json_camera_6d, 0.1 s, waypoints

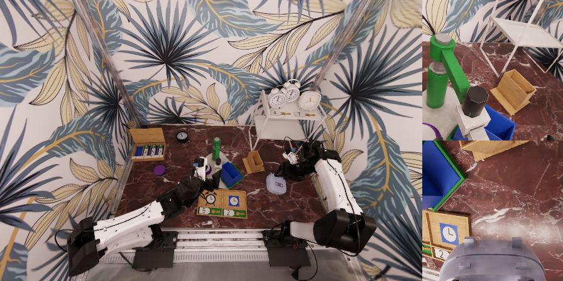R 337 172 765, -40 44 81, 90 33 27, 45. L 7 134 711, 54 -47 69, 83 17 -54, 73. Camera 887, 3 -62 -79
{"right": {"position": [0.337, 0.172, 0.765], "rotation": [0.146, -0.838, 0.526, 0.904, 0.328, 0.273], "gripper": 0.045}, "left": {"position": [0.007, 0.134, 0.711], "rotation": [-0.140, -0.866, -0.481, 0.827, 0.165, -0.538], "gripper": 0.073}}

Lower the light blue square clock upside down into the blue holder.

{"right": {"position": [0.268, 0.122, 0.751], "rotation": [0.338, -0.769, 0.542, 0.675, 0.600, 0.430], "gripper": 0.033}, "left": {"position": [0.057, 0.144, 0.692], "rotation": [-0.372, -0.763, -0.529, 0.786, 0.044, -0.617], "gripper": 0.073}}
